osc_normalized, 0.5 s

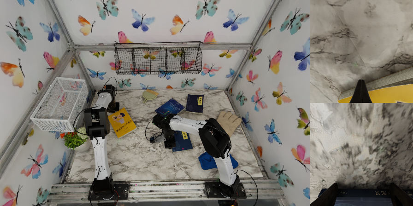R 273 -30 14, 1 -8 -100, 99 11 0, 80. L 513 365 25, 19 12 -97, 5 -99 -11, 0. Camera -122 64 878, 64 -1 -77, -2 -100 0

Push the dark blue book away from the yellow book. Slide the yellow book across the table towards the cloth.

[0.044, -0.223, 0.007, -0.032, -0.004, 0.017, -0.70, 0.028, -0.031, -0.002, -0.095, 0.020, 0.472, 0.99]
